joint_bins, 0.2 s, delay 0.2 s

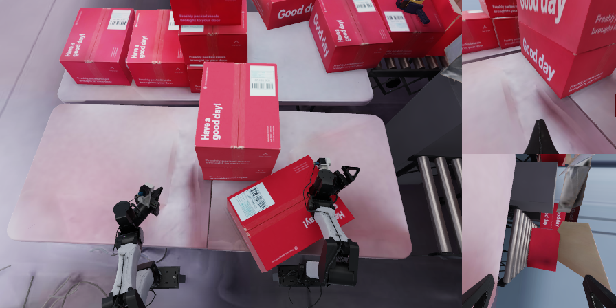R joints -7 86 43 24 55 -76, 363 -492 216, 44 -88 -19, 11 -16 98, 94. L joints 14 57 23 12 42 14, 318 274 192, 83 -48 -28, -49 -87 1, 0. Camera -17 0 1248, 42 -1 -91, -1 -100 1

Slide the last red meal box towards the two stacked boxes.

131 126 127 124 131 131 254 128 128 128 128 128 128 0
